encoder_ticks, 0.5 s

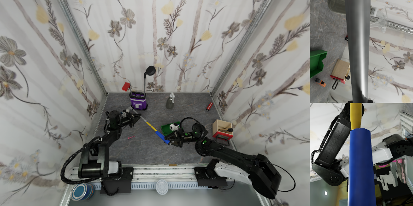R joints 41 62 25 36 -55 104, 137 -5 254, -10 100 -2, -25 -4 -97, 24. L joints 2 80 31 32 58 -90, 337 171 194, 52 -84 -17, 29 -2 96, 11. Camera -112 73 897, 63 -2 -78, -1 -100 1
2513,2753,2332,2462,1424,3227,24,2067,2955,2404,2408,2709,1019,11

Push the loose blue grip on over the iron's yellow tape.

2511,2767,2344,2458,1442,3227,0,2060,2955,2402,2407,2729,1030,0
